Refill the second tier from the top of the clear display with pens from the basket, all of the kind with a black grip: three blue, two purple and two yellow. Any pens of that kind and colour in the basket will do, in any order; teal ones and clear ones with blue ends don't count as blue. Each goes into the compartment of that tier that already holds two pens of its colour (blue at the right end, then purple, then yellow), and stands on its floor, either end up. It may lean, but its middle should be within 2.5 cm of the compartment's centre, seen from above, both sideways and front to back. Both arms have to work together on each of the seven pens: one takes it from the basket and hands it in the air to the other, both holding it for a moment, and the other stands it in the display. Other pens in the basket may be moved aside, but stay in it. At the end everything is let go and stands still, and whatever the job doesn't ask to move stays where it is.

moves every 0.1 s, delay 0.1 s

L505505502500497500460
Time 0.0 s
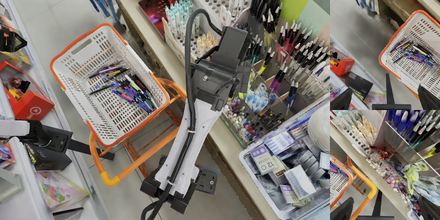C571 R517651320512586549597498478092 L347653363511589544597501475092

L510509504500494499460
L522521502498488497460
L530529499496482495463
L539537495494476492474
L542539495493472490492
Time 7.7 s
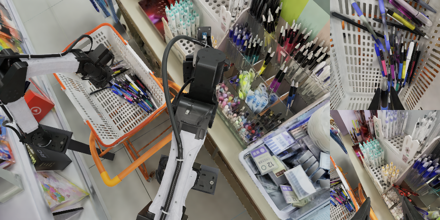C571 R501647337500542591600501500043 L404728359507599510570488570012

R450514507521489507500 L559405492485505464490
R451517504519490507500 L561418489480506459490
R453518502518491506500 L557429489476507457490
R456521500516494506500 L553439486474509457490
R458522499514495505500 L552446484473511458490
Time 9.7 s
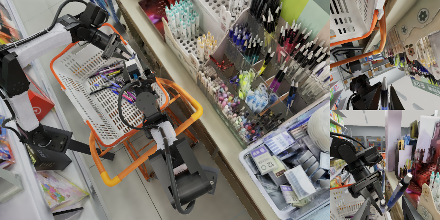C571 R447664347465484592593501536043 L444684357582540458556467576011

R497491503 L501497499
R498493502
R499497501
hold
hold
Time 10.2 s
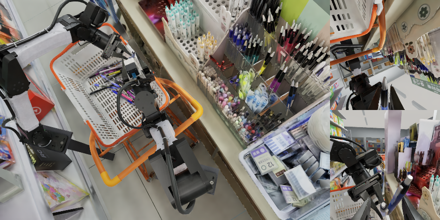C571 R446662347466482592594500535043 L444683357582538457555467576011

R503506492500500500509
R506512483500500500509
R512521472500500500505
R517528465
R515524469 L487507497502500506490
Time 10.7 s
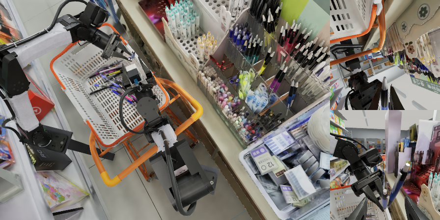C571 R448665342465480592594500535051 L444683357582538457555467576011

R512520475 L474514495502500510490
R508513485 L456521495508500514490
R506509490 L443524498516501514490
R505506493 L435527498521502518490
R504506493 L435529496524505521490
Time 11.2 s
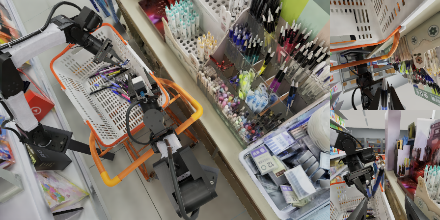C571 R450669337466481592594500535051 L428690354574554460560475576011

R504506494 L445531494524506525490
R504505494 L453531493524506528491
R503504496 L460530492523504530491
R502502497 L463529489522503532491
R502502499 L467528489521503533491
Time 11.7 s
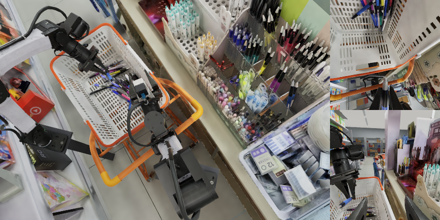C571 R451670335466481592594500535051 L413699350551583475571476566009

L467528492521501533491
L469535496522499532491
L470539498523498530491
L472552501520498527491
L473562501518497524491
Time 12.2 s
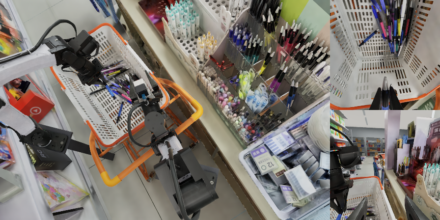C571 R451671335466481592594500535051 L407712346520598496580486559009

L475571504513497518491
L475579502508497516491
L473581502504498513491
L475580500502499511491
L473575497499500511491
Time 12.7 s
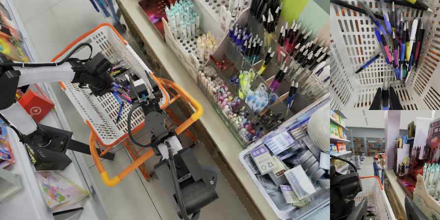C571 R451671335466481592594500535051 L405740349512599511579484559009

L470572494497500511491
L472559494496500511491
L473549495496501512491
L478536496497501511491
L485528500498501509491
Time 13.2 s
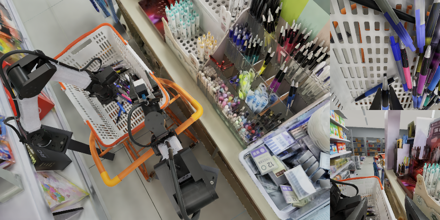C571 R451671335466481592594500535051 L400761346505600505580493560009

L490522505500501507491
L492520507500501506491
L490515505500501506514
L490510504501501505512
L490506503501501504509
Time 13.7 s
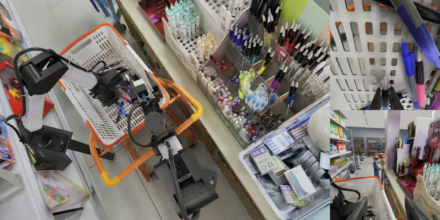C571 R451671335466481592594500535051 L399768346501600502580498560016

L490506503501501504500
L490506503501501504500
L490506503501502505500
L491505502501502504500
L494503502501501503500
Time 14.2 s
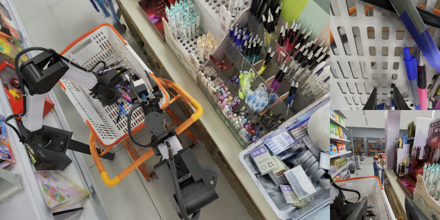C571 R451671335466481592594500535051 L398769347499600502580499560021

L496501501
L498501500
hold
hold
hold
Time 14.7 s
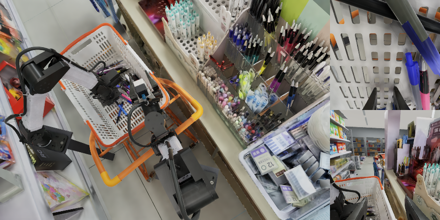C571 R451671335466481592594500535051 L397769347498600503580500559021

hold
L502499498502499501500
L504497498505499502500
L505495497508498504500
L506494496509497504500
L508492495510497504500
L507491496510496504500
L507490497510496503500
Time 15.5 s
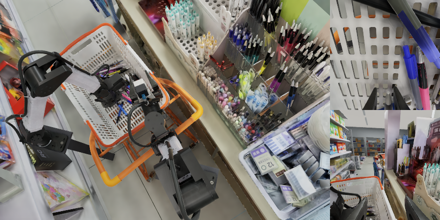C571 R451671335466481592594500535051 L399769346491599513580500560021

L508490499509496502500
L506491500507496501500
L506491501505497500500
L506492501503498499500
L506492500502499498500
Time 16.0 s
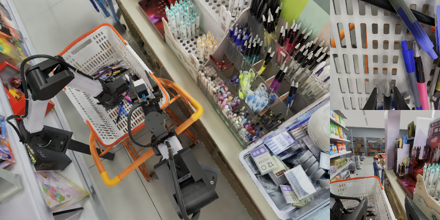C571 R451671335466481592594500535051 L399768346487597519579498562021

L506493499
L506493499
L505493500
L505493500
L503494501
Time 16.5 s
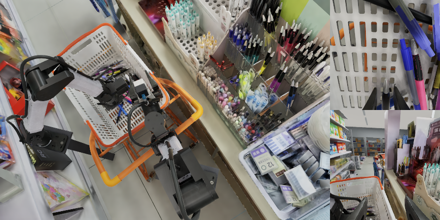C571 R451671335466481592594500535051 L400767346489597520578497562021

L501497500
L498500499
L498501499
L498501499
L498501499
L498501499
L498501498
L498501499
L498501499
L498501499
hold
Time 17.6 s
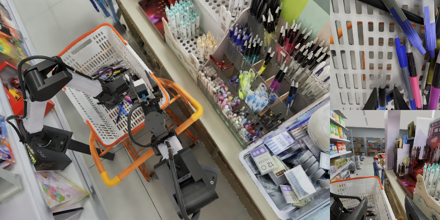C571 R451671335466481592594500535051 L401766346489597520578496562021

hold
hold
hold
L500500500500500500479
L500500500500500500479
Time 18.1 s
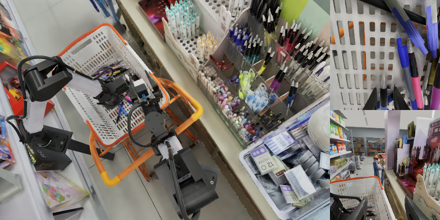C571 R451671335466481592594500535051 L401766346489597520578496562015

L500500500500500500491
L500500500500500500491
L500500500500500500491
R499499501500500500491 L497489495
R498499502500500500491 L494479490500502500491
R498498504500500500495 L496457490500502500491
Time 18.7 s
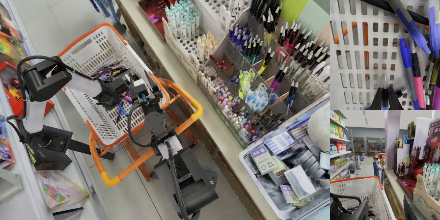C571 R451671335466481592594500535043 L398764344488597519579498562009

R498496506 L502442493500501500491
R496495508 L509428498500500498491
R495493510 L515422502500499496491
R494490512 L529418507498499490491
R494491513 L538417508495498484491
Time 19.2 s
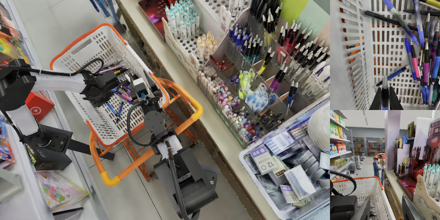C571 R451670336466481592594500535043 L396735341483597515579504561009

R494491513 L549420509489499476491
R494491513 L556421510484499469491
R494491513 L558432513479500463491
R494490514 L559441511476502460491
R494490514 L557451507473505460491
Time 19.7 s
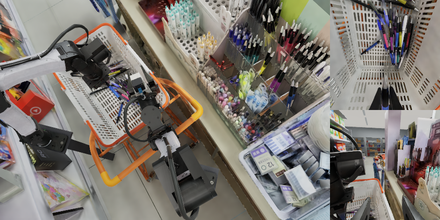C571 R449667339466481592594500535043 L413706348517599501575486565009

R495490514 L557457505472506459491
R495491513 L556465505471507460491
R495491513 L554467505471507461491
R495492513 L552465507474506462491
R496491513 L549464508476505463491
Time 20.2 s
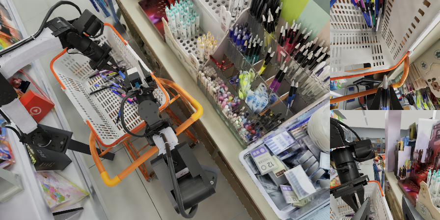C571 R448665342466481592594500535043 L429693352554580476568475569009

R496492512 L540468507478504468491
R496492512 L533472506480504473491
R496492511 L524479504482502480491
R496493511 L519483504485501485491
R497493510 L512487504489501490491
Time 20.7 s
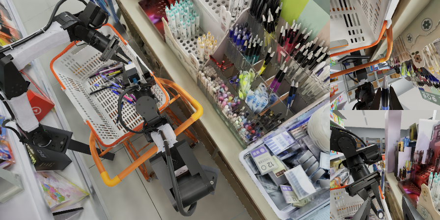C571 R446663344466481592594500535043 L441685355575553461561467572009

R497494509 L508491505492501493491
R497494508 L506493506494500494491
R497494508 L505495506495500495491
R497495508 L505496506496500495491
R497496507 L505497506496500496491
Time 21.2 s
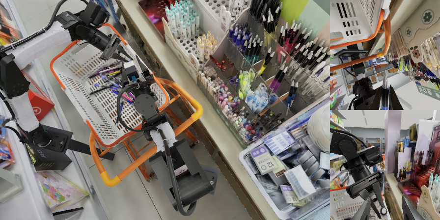C571 R446662346466481592594500535043 L443683355577547458560468573009

R497496507 L504498505497500497491
R498496506 L503498503498500498491
R498496506 L502498501
R498497505 L501498501
R499499503
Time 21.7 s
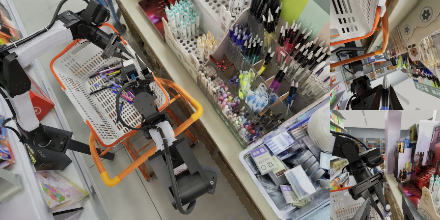C571 R446662347466481592594500535043 L444683356579544457559468574009

hold
hold
hold
hold
R501500501500500501460
R502500501500500501460
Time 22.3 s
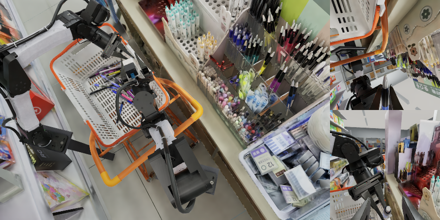C571 R445662347466481592594500535031 L444683356579544457559468574009

R502499500500500501481
R501499500500500500491
R501499500501500500491
R501499499501500500491
hold
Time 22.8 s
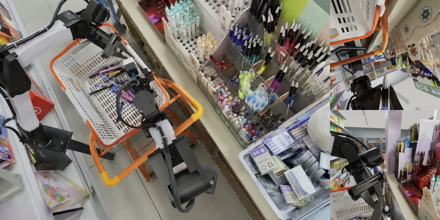C571 R446662348465481592594500535010 L444683356579544457559468574009

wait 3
L500500500500500500517
L500500499500500500517
L500501499500500500513
R500503500
R500503500
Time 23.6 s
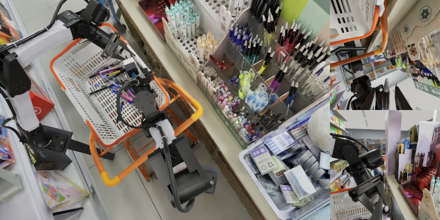C571 R446661347465480592594501535010 L444682356579544457559468574025

R500503500
R508507499494503498491 L493500501499500502500
R516510499490507498491 L486500503499499504500
R530496493491512500491 L477502511505498507500
R540481488493516503491 L473502519513498509500
R550469485494519505491 L473509517520498514500
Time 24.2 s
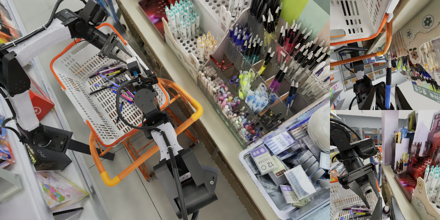C571 R451666346470495595596499530010 L439684357577548457559474576025

R554461484496521506491 L474515511524497518500
R557452483497522508491 L473519504525497523491
R558449481497522508491 L469520500524495526491
R561449478497523509491 L470523500525495527495
R563449475498523509491 L470527500525495528500
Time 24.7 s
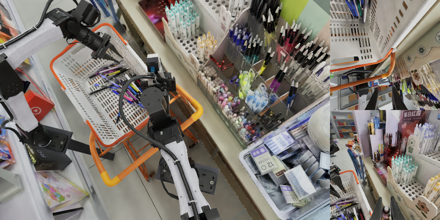C571 R476656338500513599600503500010 L428694361560577478563472572016

R566450471498522509491 L470528502525493528500
R567450468498521509491 L470529504525492527500
R565452466499519509491 L471536504524491525500
R561455465499516508491 L472543503524491524500
R555464466499513507491 L473552501521492520500
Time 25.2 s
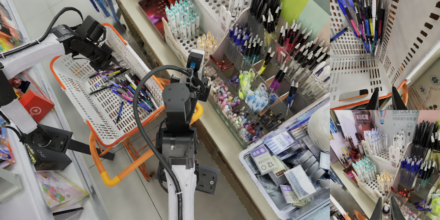C571 R509641324535525590592508462010 L421709361534594505567472569016

R550470469498510506491 L475556499518494517500
R550475471496509504491 L477558498514495512500
R553477472495510502491 L479562496510497510500
R560479474494510500491 L478566492505499510500
R566480475492512500491 L476566488501500509500
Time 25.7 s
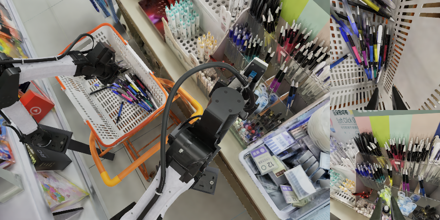C571 R538632308558534574576510435010 L416733361524594524567466566016

R567485481491511500491 L479556490499500509500
R565488486491510500491 L481547493498500509500
R554491491493508500491 L485537499498499508500
R546493495494507500491 L486530502498499507500
R532490497496505498491 L489523504499499506500
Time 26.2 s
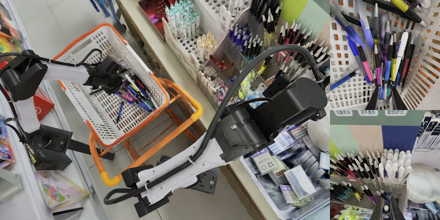C571 R567631303567546558563505423010 L412752358517596520569474568016

R524491497497505498491 L493516508500499505500
R513493497498503498491 L498507509502499503500
R505493497499502498491 L500501509502500502500
R501492497 L498500507502500502500
R501492498 L498500506502500502500
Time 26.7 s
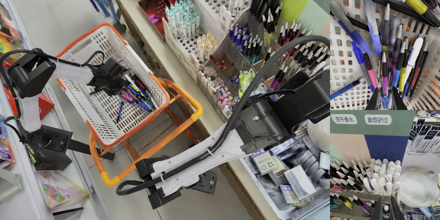C571 R572631303569547555561503421010 L411755359515597519568476569016

R500492498 L496501504502500503500
R500493498 L496501504502500503500
R500494498 L497501503
R500497499 L498500502
hold
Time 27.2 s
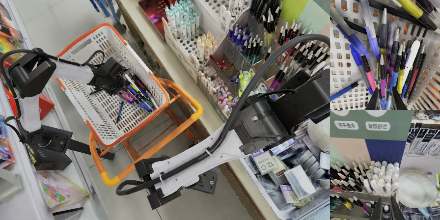C571 R572629303570546554560502420010 L410756361513597521568476569016

hold
hold
hold
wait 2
R500503500500501499491 L498512502498499501500
R501506500500502497491 L495524504496498503500
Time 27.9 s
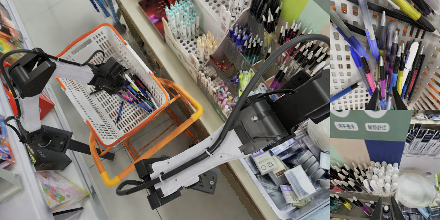C571 R573629303571546554560502420010 L410756361513597521569476569016

R500514500501502497491 L494522503497498503500
R496524499 L496511501
R493531500
R493535500 L502498501
R492539501 L502498501
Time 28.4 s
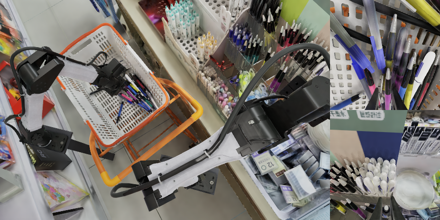C571 R574634302574542552558499418010 L408762361509598518568481570016

R492543501 L502498501
R492543500 L501498501
R491543500500500503491 L501498501
R491536500500500503491 L502502501
R492530501 L502506502499500500500
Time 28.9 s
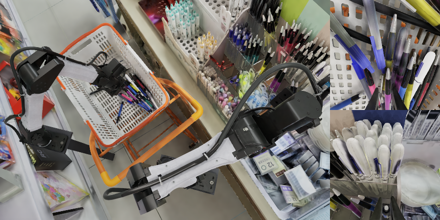C571 R573651301574544552557499418010 L408762361509598518568481570016

R493524501500499502491 L502509502
R493523501 L500513501498500501500
R494518501 L498511498
R495515500 L498507499
R496511500 L499503499
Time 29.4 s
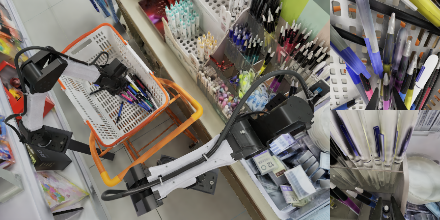C571 R571655301573544552558500419010 L409764362508598518568482571016

R496511500 L499503499
R496510500 L499503499
R496510500 L499503498
R497508500 L499503498
R498504500 L500503498
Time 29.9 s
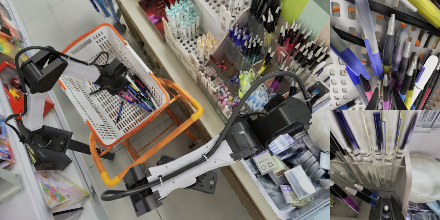C571 R571657301573545552558500419010 L409765363508598518568482571016

L500502498
hold
hold
hold
R500500501500500500514 L500500500500500500483
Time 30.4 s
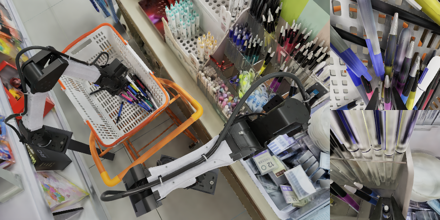C571 R570658301573545552558500419010 L409765362508598517568482571016

R500499501500500500512 L500500500500500500483
R500499500500500500509 L500500500500500500490
R502500497 L500500500500500500490
R502500498 L500500500500500500490
R502500498
